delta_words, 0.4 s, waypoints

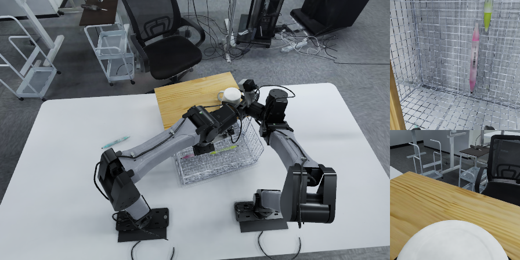R 130 606 514, -72 16 67, 68 -1 73, 73. L 5 660 351, -10 93 35, 27 37 -89, 50. Camera 854, -1 85 52, 100 1 0

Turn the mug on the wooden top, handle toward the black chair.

R up 3 near 2 tipnear 1 close 21 L right 18 up 38 away 18 tipaway 6 cw 12 tipright 28 open 41
